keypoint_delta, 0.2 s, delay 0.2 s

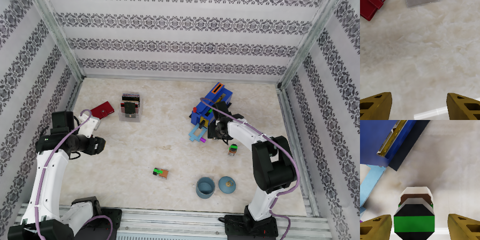R 184 899 490, 1 94 34, 100 0 -4, 50. L -326 771 385, 15 87 48, 95 0 -30, 50. Camera 954, 1 85 53, 100 -1 0

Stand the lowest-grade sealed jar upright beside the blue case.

R461430469489507470496502499 L500500500496500501504500499
